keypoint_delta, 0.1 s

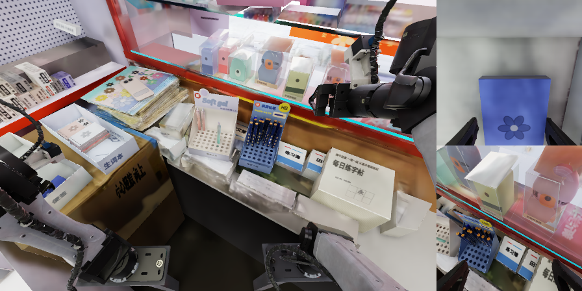R 270 258 365, -1 58 82, 100 0 2, 93. L -468 470 236, 7 98 19, 91 1 -41, 73. Camera 454, 1 76 65, 100 -1 0

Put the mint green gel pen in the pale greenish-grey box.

R500500500495500500504500500 L499500500508500497496501503
